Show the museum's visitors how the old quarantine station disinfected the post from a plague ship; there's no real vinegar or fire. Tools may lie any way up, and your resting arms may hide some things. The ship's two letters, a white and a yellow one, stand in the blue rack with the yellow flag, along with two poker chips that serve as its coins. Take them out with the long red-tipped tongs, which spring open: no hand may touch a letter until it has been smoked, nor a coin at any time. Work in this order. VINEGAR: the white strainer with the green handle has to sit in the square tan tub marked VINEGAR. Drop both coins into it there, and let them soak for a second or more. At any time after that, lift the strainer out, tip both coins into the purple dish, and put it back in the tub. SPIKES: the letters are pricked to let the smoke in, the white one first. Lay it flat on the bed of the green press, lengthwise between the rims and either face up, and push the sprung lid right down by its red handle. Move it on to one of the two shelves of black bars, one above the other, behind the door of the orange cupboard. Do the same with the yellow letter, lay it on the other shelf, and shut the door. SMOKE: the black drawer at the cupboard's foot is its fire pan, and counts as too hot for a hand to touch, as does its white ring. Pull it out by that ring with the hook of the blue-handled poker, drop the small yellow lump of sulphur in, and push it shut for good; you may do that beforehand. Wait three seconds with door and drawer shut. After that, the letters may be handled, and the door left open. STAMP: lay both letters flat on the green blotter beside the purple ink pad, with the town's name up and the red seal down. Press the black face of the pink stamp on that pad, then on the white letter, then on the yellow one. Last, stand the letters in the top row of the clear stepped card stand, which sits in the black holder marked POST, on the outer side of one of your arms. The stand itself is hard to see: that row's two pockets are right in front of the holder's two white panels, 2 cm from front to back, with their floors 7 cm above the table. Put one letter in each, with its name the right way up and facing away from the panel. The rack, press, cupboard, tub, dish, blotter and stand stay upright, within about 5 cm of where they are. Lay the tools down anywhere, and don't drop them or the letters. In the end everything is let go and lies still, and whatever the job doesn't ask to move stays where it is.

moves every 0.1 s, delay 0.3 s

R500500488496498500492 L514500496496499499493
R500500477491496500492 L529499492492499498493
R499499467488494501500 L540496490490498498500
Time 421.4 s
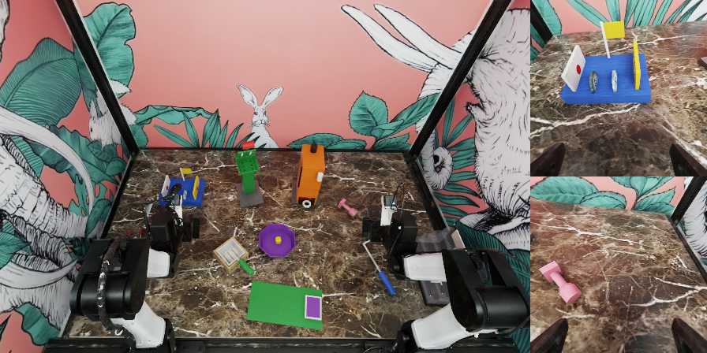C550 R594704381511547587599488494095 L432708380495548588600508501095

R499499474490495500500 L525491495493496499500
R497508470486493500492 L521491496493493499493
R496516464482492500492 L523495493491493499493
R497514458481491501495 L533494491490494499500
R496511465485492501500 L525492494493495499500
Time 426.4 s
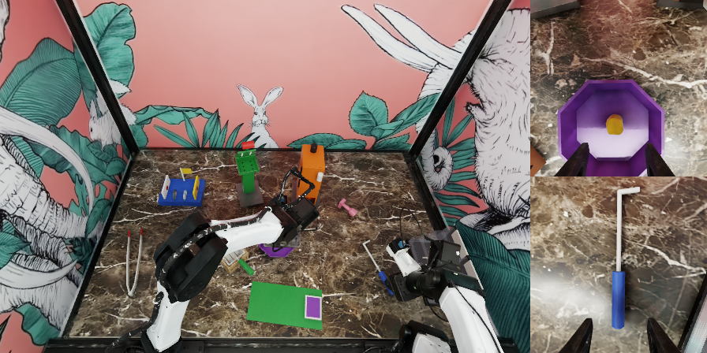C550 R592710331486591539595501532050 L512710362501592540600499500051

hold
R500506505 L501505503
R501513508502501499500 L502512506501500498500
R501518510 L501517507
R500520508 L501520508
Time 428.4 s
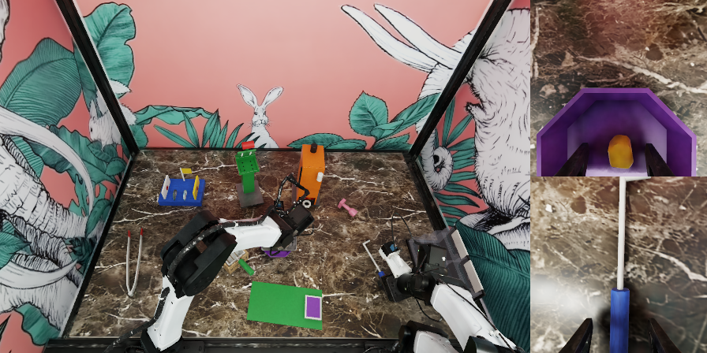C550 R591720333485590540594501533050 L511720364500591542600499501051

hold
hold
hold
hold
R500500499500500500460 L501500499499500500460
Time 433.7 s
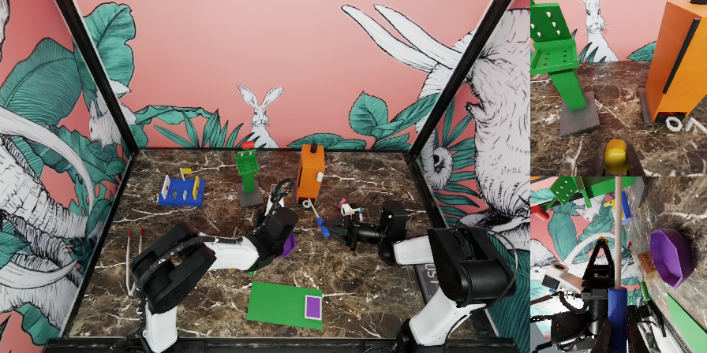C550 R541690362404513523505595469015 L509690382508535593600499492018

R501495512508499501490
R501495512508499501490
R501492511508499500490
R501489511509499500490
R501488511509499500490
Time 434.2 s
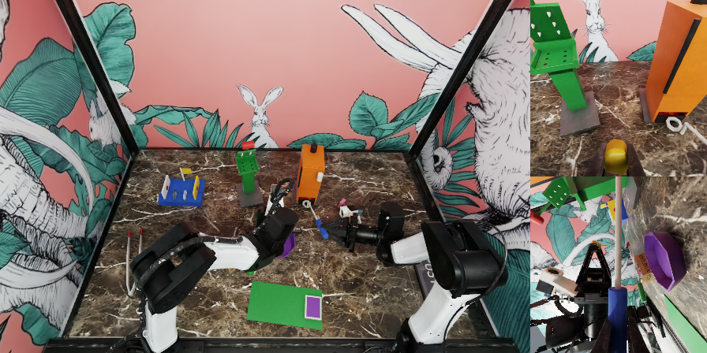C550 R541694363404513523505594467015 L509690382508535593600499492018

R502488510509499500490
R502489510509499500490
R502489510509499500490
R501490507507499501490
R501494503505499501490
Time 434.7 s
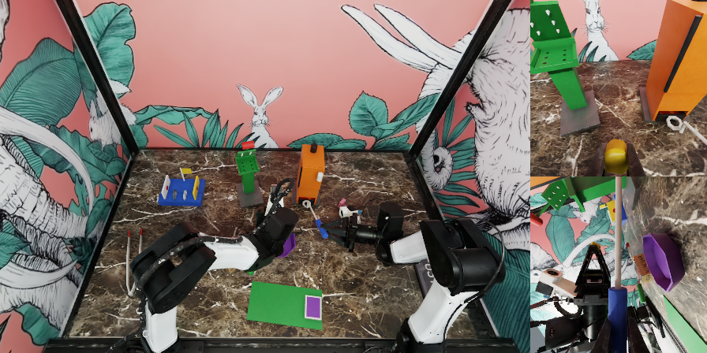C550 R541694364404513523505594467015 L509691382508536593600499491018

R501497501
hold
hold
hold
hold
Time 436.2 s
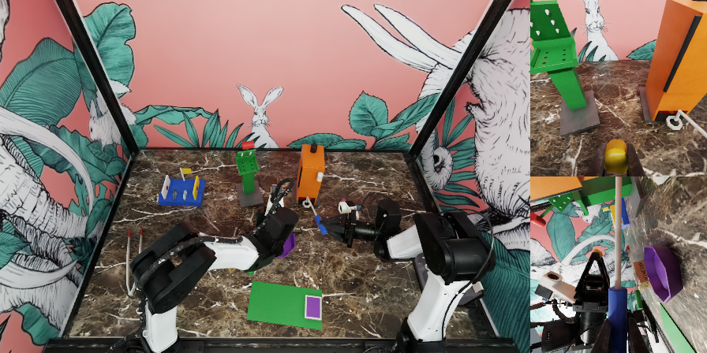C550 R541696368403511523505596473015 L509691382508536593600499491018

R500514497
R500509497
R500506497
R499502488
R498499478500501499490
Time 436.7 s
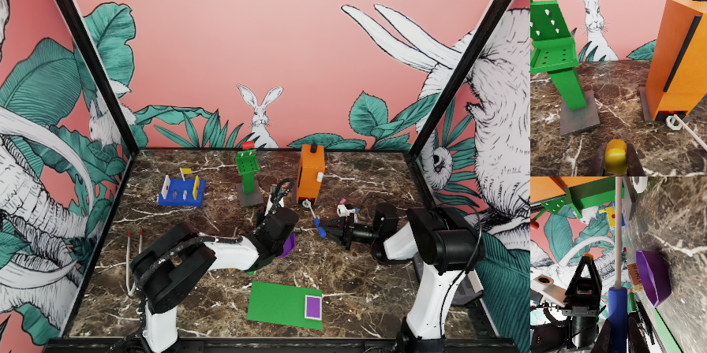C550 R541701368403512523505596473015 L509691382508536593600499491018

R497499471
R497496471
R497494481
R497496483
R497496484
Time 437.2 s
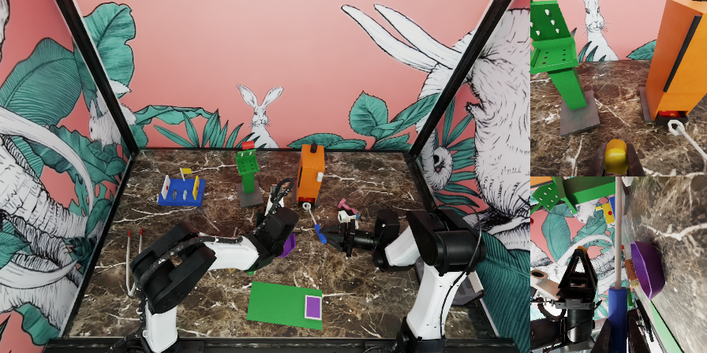C550 R541702362404512523505596472015 L509691382508536593600499491018

R497497482
R497496485
R498497487
R498498487
R498500487
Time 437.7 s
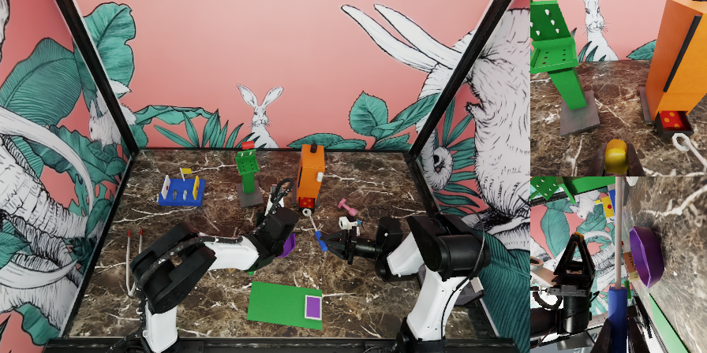C550 R541702356404512524506596473015 L509691382508536593600499491018

R498501486
R498501488
R498500491
R498500494
R498500494
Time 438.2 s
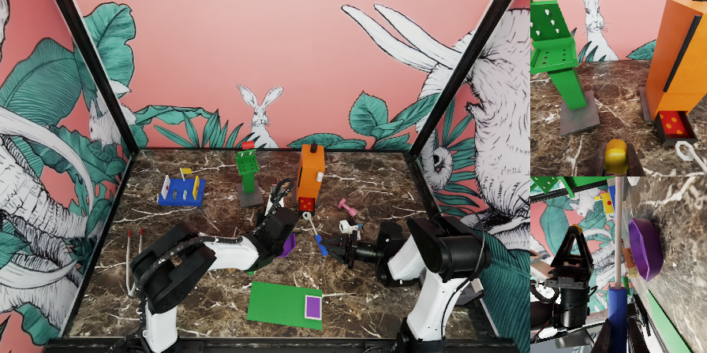C550 R541702353404512524505596474015 L509691382508536593600499491018

R498501494
R499501494
R499500496
R500499498
hold
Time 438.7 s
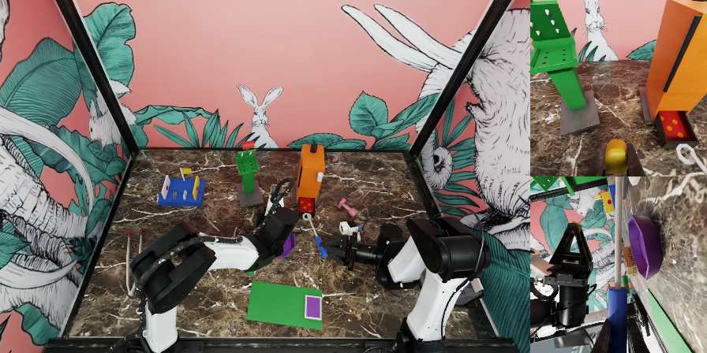C550 R540702352404512524506597475015 L509691382508536593600499491018

hold
hold
hold
hold
hold
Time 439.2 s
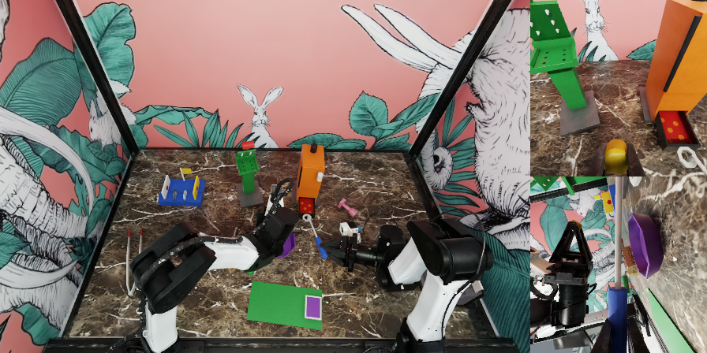C550 R540702352404512525506597474015 L509691382508536593600499491018

hold
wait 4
L515501504496500495490
L530502507492500489490
L531503507491501489490
L535517506487502489490
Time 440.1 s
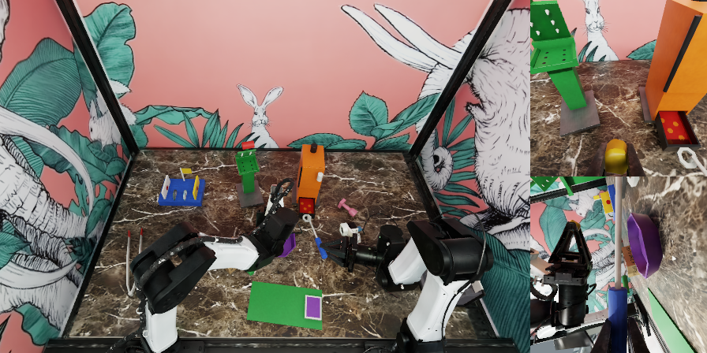C550 R540702351404512525506596474015 L509690382508536593600499492018

L537532502483503490490
L533534501484503493490
L537531499483503491490
L538528498483503490490
L537525499484503491490
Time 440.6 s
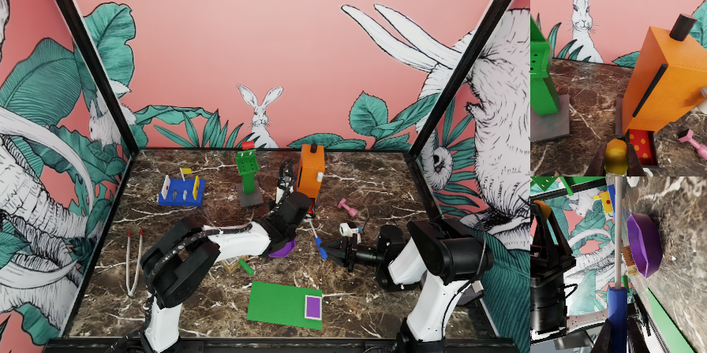C550 R540702351404512525506596474015 L521684388515539591597478493018

L531531501487504493490
L524536503489503496490
L519537504491503498490
L513537503493502501490
L507533502494502502490
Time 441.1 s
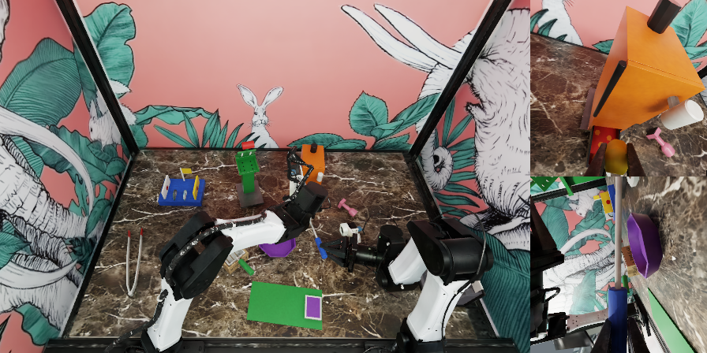C550 R540702351404512525506596474015 L533685391524547585592462495018

L504530503496501503490
L503528504497501503490
L502527504497500503490
L503525505498500503490
L503523505
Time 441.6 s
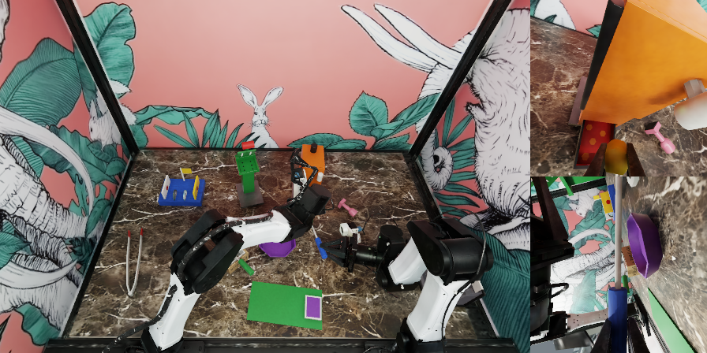C550 R540702351404512525506596474015 L537692392526551582592460495018

L503522505
L502520504
L502518503
L503516502
L503516502
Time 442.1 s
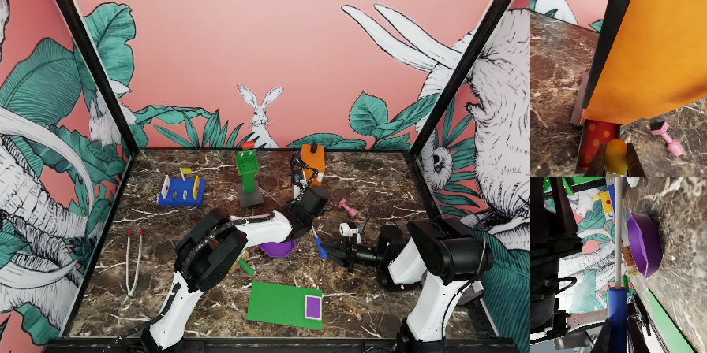C550 R540702351404512525506596474015 L536696393525552581592461497018

L503517502
L502515501
L501509501
hold
L501497501
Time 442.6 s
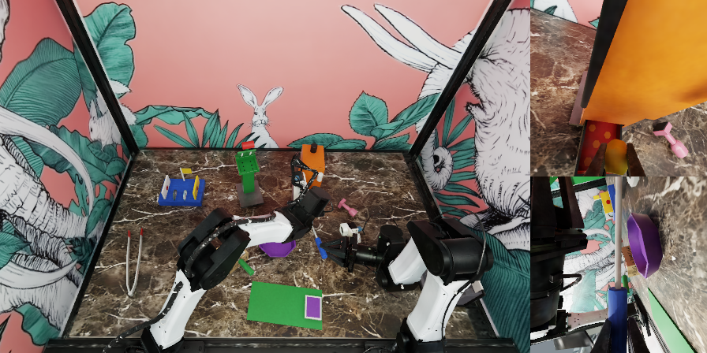C550 R540702351404512525506596474015 L537699393525553581592462497018

L501498500
hold
hold
hold
L501505502
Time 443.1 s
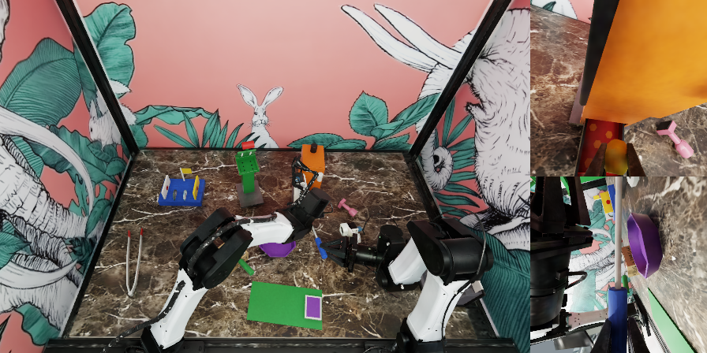C550 R540702351404512525506596474015 L537700393525553581593463496018

L502509504
L502515506
L501519507
L500518506
L500513506
L501506504
L501501503
hold
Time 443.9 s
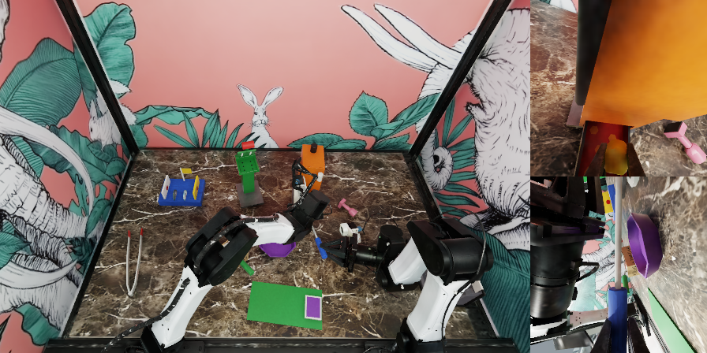C550 R540702351404512525506596474015 L537706395524554581593463497018

hold
L500502501500501500519
L499502501500500500519
L499502500500500500514
L499503499
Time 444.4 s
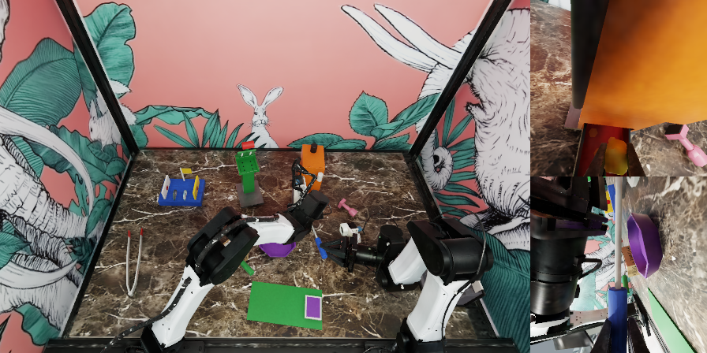C550 R540702351404512525506596474015 L538706396525553581593463496022

L499503499
L499504499
L499504499
L499503499
L494492490498500502500
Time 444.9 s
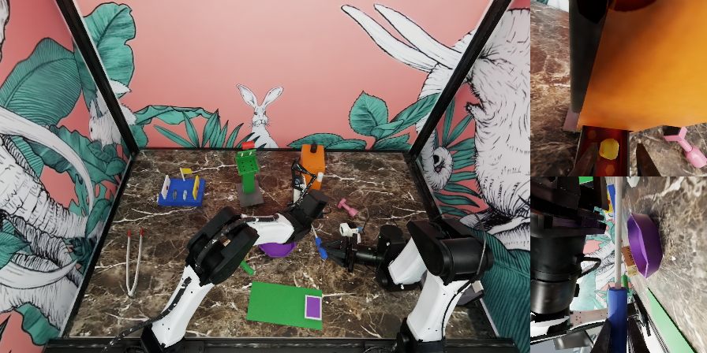C550 R540702351404512525506596474015 L538706396525553581592462496035

L490481482497499503500
L486468471497499503500
L483450464
L481438458
L478439455503498498500
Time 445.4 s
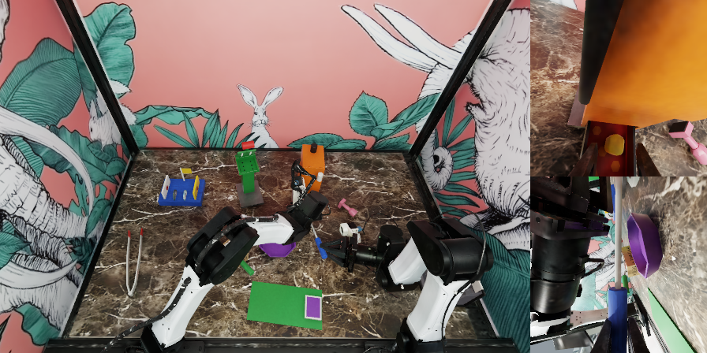C550 R540702351404512525506596474015 L536707395524555580594465497035

L465462464502497500500
L455483474500495503500
L450498482499495504500
L449501485499495504505
L449498485500495504505
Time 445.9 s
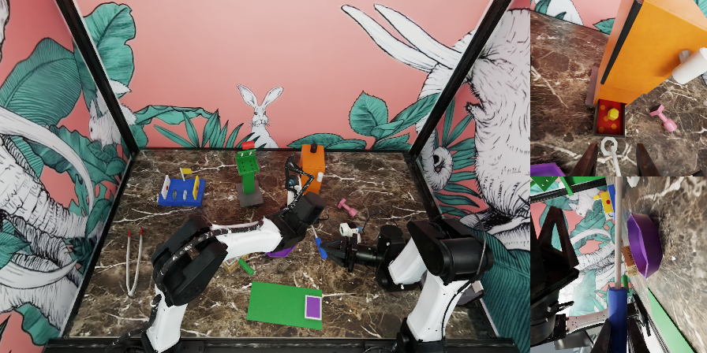C550 R540702351404512525506596474015 L530689381526554580593463495035

L453493485501496503500
L469489490503498501500
L469491490502498501500
L465495488502498502500
L457498484501498503500
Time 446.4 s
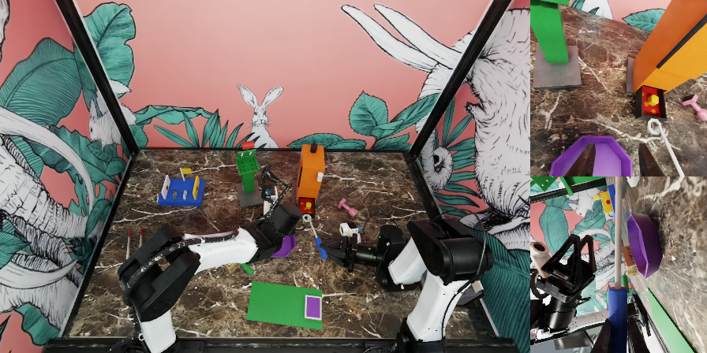C550 R540702351404512525506596474015 L511694374518559579595470500039

L469495488
L471494489501499501500
L469498487500499502500
L458503483499499504500
L467501486499499503500
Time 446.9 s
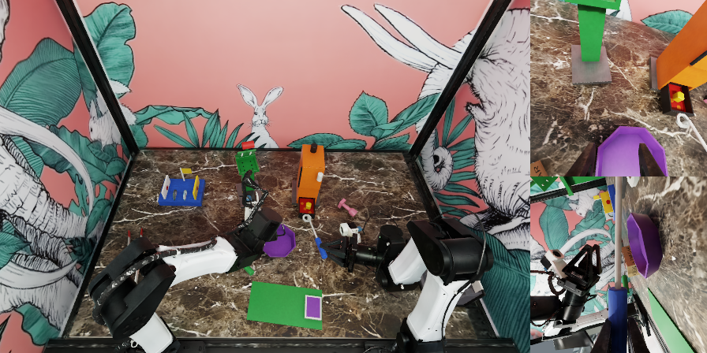C550 R540702351404512525506596474015 L498694370514559579596473503039

L469502485499500503506
L467505483497500504506
L458510479496500506500
L466507483497500505500
L467508482497501505500
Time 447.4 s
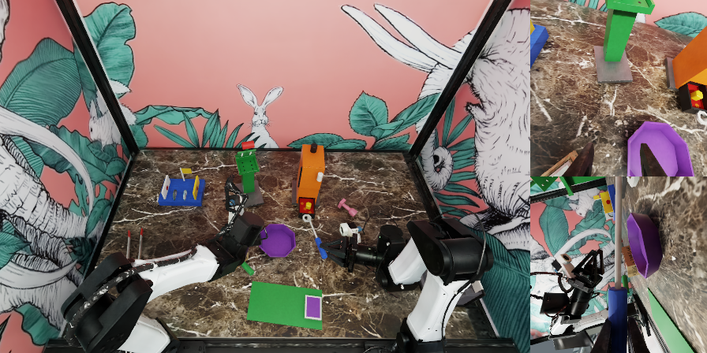C550 R540702351404512525506596474015 L484696365510560579597476506045

L465510481496501505500
L457512478496500506500
L470509483496501505500
L471510482496502505505
L469512481495502505505
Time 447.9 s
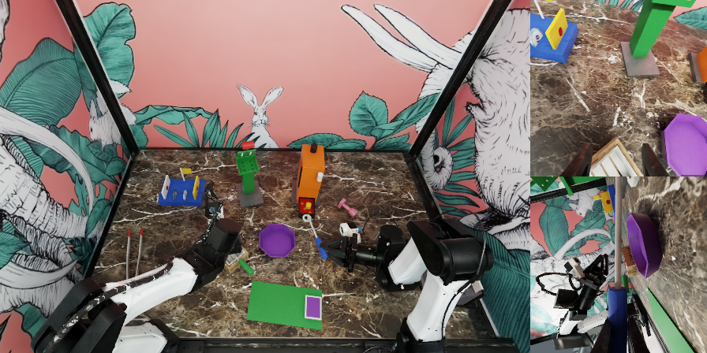C550 R540702351404512525506596474015 L471697361506562579598480508045

L460514477495501505500
L459513477496502505500
L461514477496503505500
L464515477495504505500
L465513480495503505505
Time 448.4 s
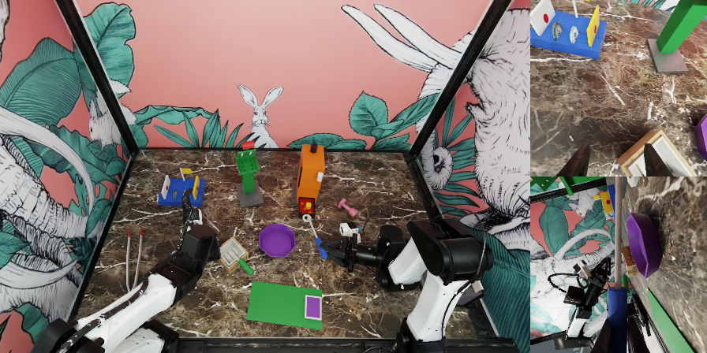C550 R540702351404512525506596474015 L456699356501563578598483512049

L465510482496502505505
L465510483497502504500
L479510486497504503500
L481511485496505503500
L479512484496505503500
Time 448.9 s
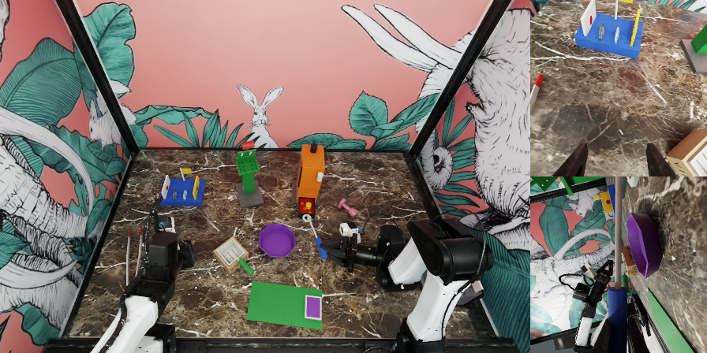C550 R540702351404512525506596474015 L437700351493563578598488518053

L469512482496503503500
L482510485497505502500
L485509488498508503505
L483508489498509504505
L471509487499507504500
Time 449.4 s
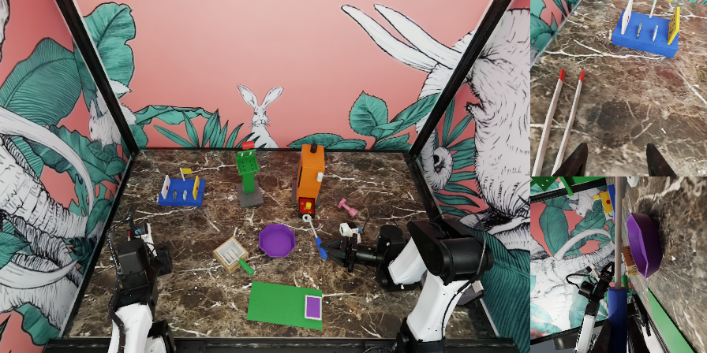C550 R540702351404512525506596474015 L419702345484564575597494525053

L484506492500508503500
L484501496502507504500
L482496500504506505500
L473494499505502506500
L475493501504502506500
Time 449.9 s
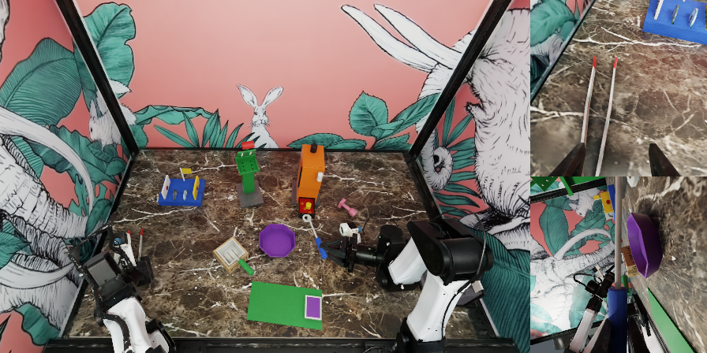C550 R540702351404512525506596474015 L409706340484567572597497525057

L485488505505504505500
L492489509506505505500
L498496510505504503500
L502502509503504501500
L503505507502503500500
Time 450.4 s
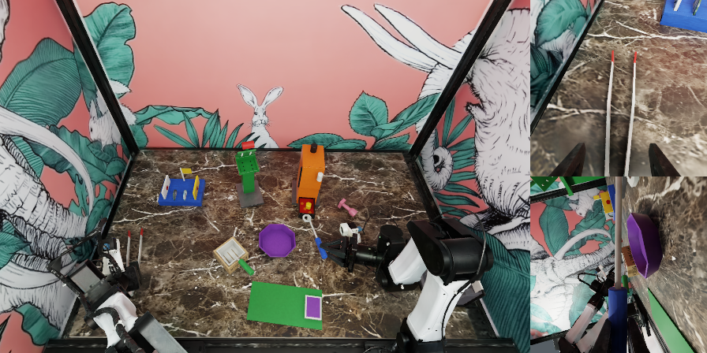C550 R540702351404512525506596474015 L400708338481567572597500526057

L504506505502503500500
L506508504502503499500
L507509504501503499500
L508508504501503499500
L507505504502502499500
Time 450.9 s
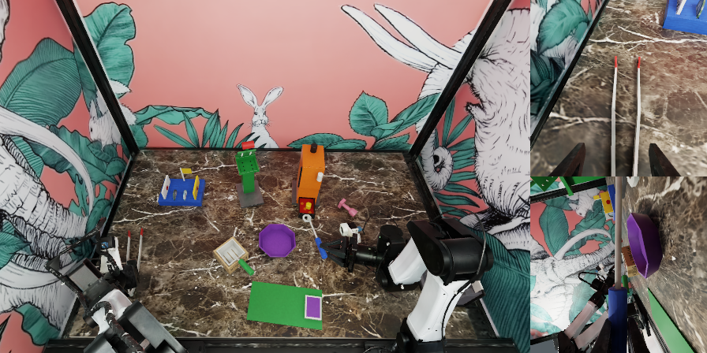C550 R540702351404512525506596474015 L398710339481566573597501525057

L506503502
L506501501
L506501501
L507501500
L507502500
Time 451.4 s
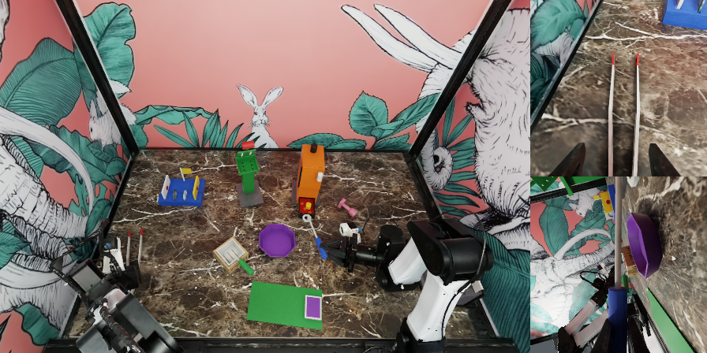C550 R540702351404512525506596474015 L399712340481566573597501524058

L506501500
L504499501
L502497502
L502498501
hold
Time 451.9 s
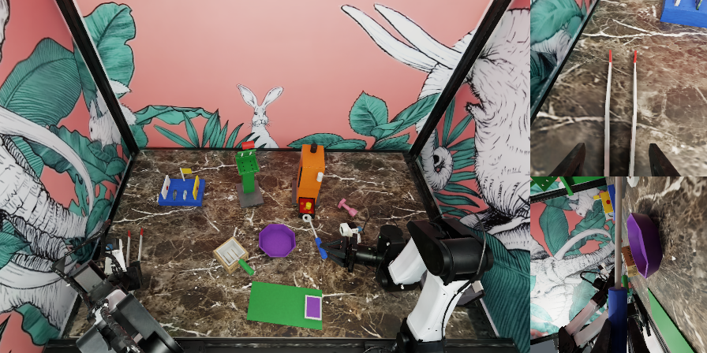C550 R540702351404512525506596474015 L400713340482566573597500524058

hold
hold
hold
hold
R501504509498499501490 L497505504500501501500
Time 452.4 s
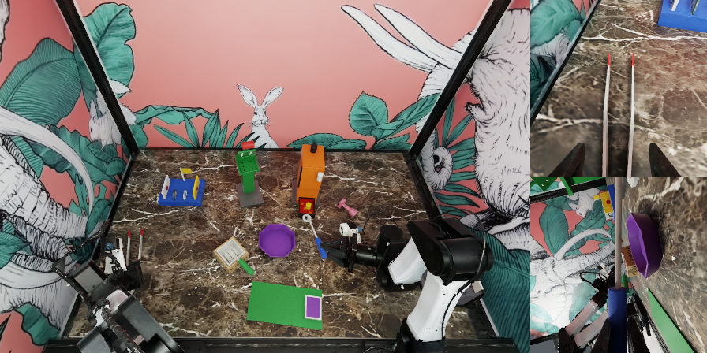C550 R540702351404512525506596474015 L400712340483565574597499523058

R502507518497498501490 L495510509501501502500
R503507525497497501490 L495516511
R504504527 L494518512502501503500
R504503526 L492517511502501503500
R504504525499499501490 L491517511501501503500
R503505523 L492508509502500503500
R503504521 L493502506502500503500
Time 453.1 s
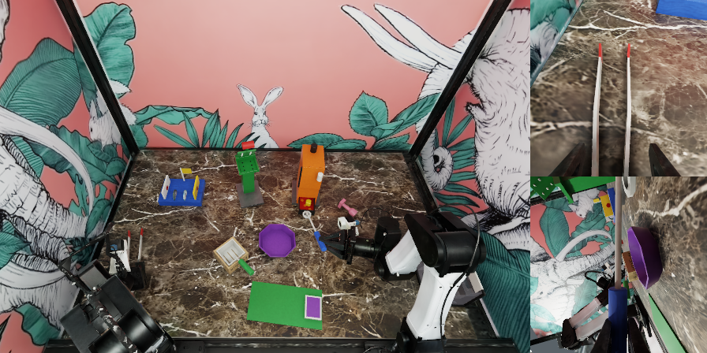C550 R540703358403512522505596472015 L401719342487566574598497520058

R502502517 L496502501
R502501516 L497502500
R502501513 L498502500
R502501512 L498503499
R502502509 L498503499
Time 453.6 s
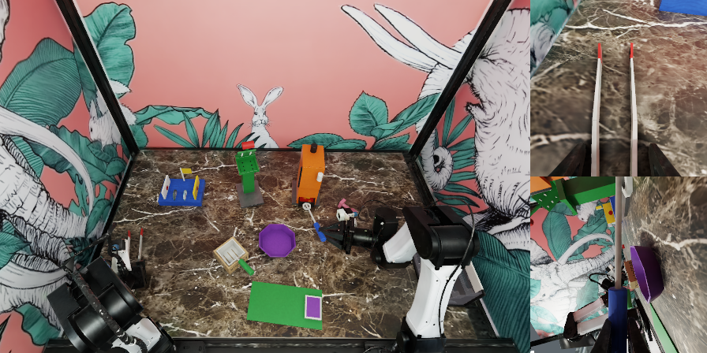C550 R541704366403511521505596473015 L400722345486565575598498519058

R502502506 L498502499
R501498500 L499502499
R500493495 L499502499
R500485496 L499502499
R500476497 L499502498
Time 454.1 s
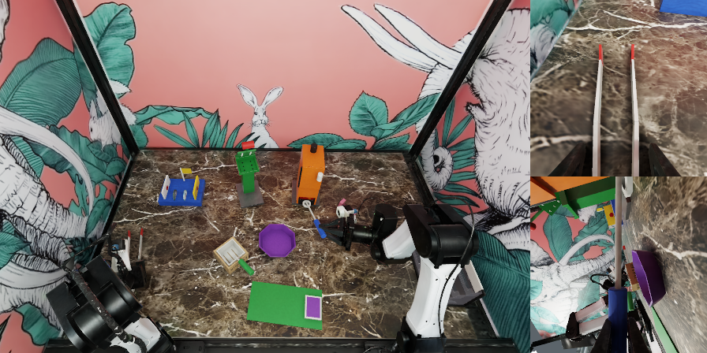C550 R541704368403511521504596472015 L399722345486564576598499519058

R500471498 L499502499
R500473495499500499490 L500502499
R500484495 L500502499
R500489492 L500502499
R499492491498501499490 L499502498
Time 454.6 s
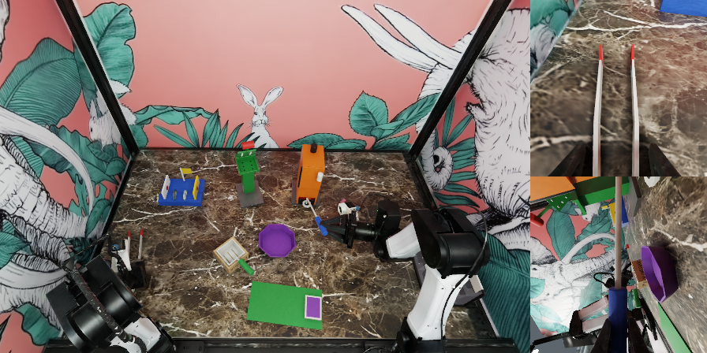C550 R542696367403510521504596473015 L399722345486564576598499519058

R499490490 L500502499
R500489491501501499490 L500502499
R499490494 L500502499
R499492494501501499490 L500502499
R499493493 L501502499
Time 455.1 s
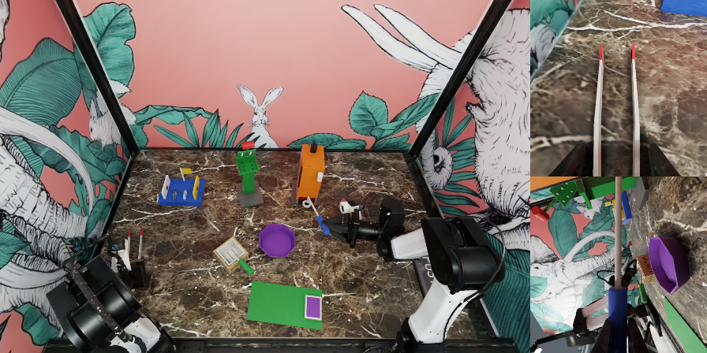C550 R542691365403511521504596472015 L399722345486564575598499519058

R498492493 L502502499
R498493495 L501502498
R498496497 L501501498
R499499498 L501501499
R499500498 L502502499
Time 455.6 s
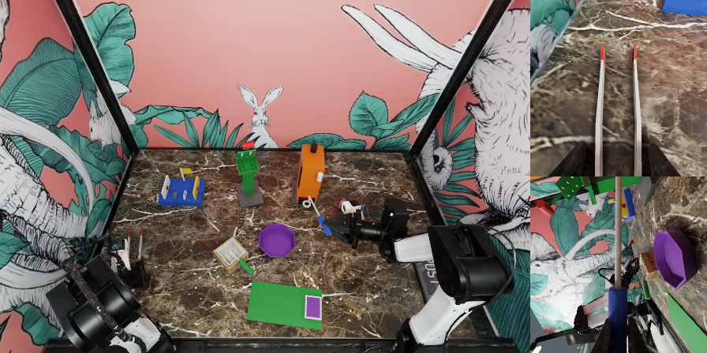C550 R542688363403510521504596473015 L399722345485564575598499520058

R499500498 L502502499
R499499498 L501501498
L501501498
L501501499
L502501499
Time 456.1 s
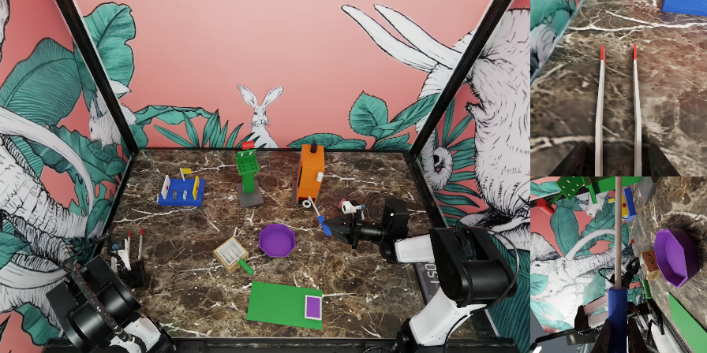C550 R542688362403511521505596473015 L399722345485564575598499520058

L502501499
L502501499
L502502499
L502501499
R503504497503500493490 L501501498499500500472
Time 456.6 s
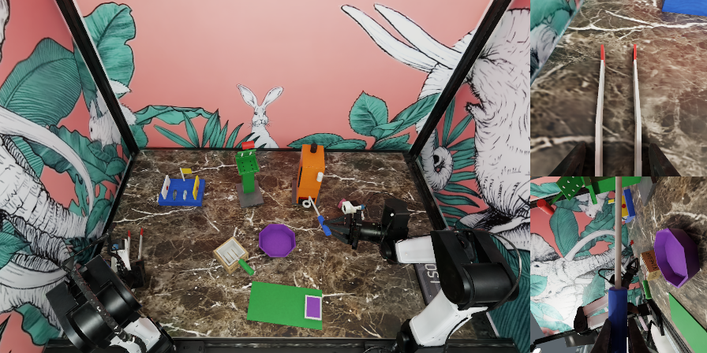C550 R541688362403511522505596473015 L399722345485564575598499520058

R506508494504499485490 L501501498499500500472
R509511493506499479490 L502502498499500499485
R511513494506499475490 L502501499
R513521491503499473490 L503501499
R514524488502499472490 L502501499
R514522488502499472490 L502492498
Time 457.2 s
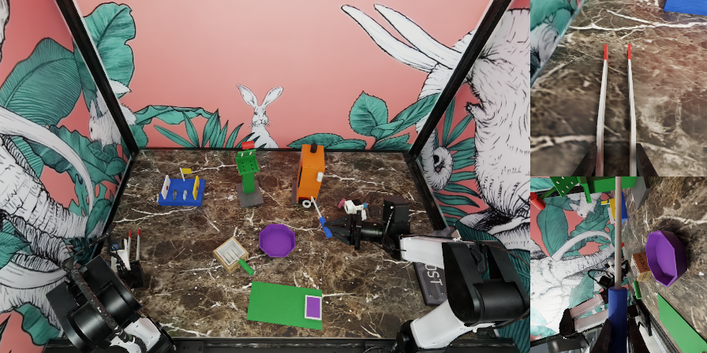C550 R543688361405522523518596480015 L399722345485565575598500520032

R513517489504498472490 L501483496498500498500
R513514491505498473490 L501469497498499498500
R514513493505499473490 L497456501499498500500
R514511495505499475490 L504454513499500502500
R513509497504500477490 L516461521497503501500
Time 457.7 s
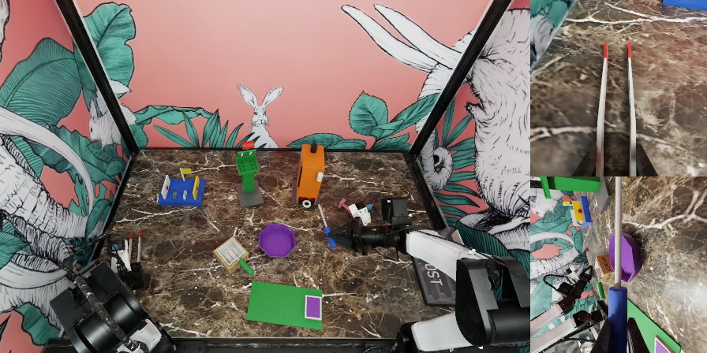C550 R547696355419553524552585486015 L401721343487569571598496521032

R512507500504500480490 L524470525495505500500
R511505501504501481490 L524474526494504500500
R511503502505501482490 L522472530495504501500
R511502502505501482490 L522470534496504501500
R509500504504501487490 L512475527
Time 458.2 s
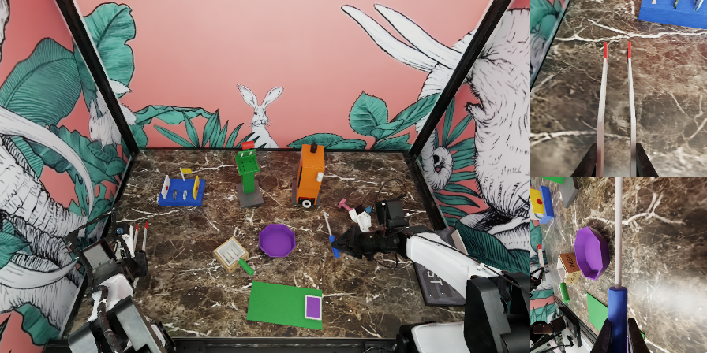C550 R551701351436573525573567491015 L409710347492576564599498515032

R509502503503501487490 L512475527500501501500
R509502502503501487490 L516473528499502501500
R509502501504501485490 L523466537499504501500
R508500502504501488490 L516468533502503501500
R509502502504502487490 L514471533503502501500
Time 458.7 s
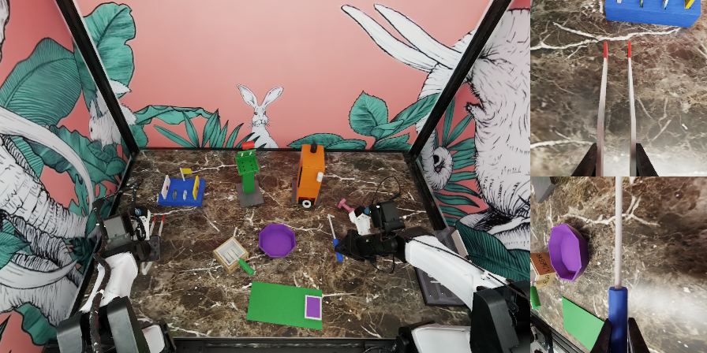C550 R554703350449581528584554495015 L417705353497583555600498508032

R511505500503502485490 L516474535503502501500
R512507499504502483490 L521470543504504501500
R511505499502503487490 L516472538507503500500
R514507498503503484490 L507491533508501500500
R517510496504504479490 L501511529507499499500
